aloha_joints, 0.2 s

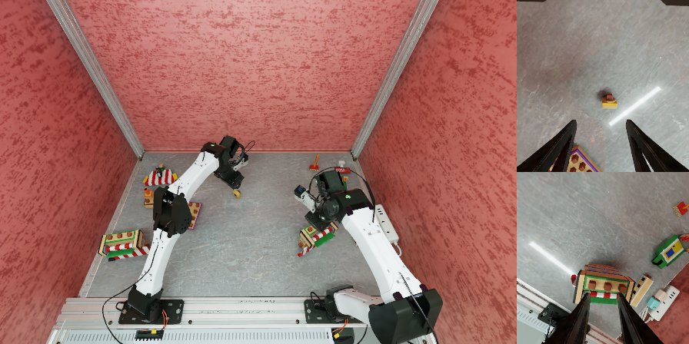R joints 14 70 70 -70 -1 -31, 249 -239 192, 33 10 -94, 68 -71 16, 37. L joints -26 141 138 -73 3 14, 473 63 95, 20 -16 -97, -65 -76 0, 67. Camera -122 -36 893, 63 -1 -77, -1 -100 1
[-0.456, 2.458, 2.409, -1.274, 0.061, 0.250, 0.73, 0.237, 1.219, 1.223, -1.224, -0.021, -0.539, 0.40]

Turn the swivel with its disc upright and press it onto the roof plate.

[-0.481, 2.528, 2.493, -1.376, 0.042, 0.249, 0.71, 0.237, 1.219, 1.223, -1.224, -0.021, -0.539, 0.40]
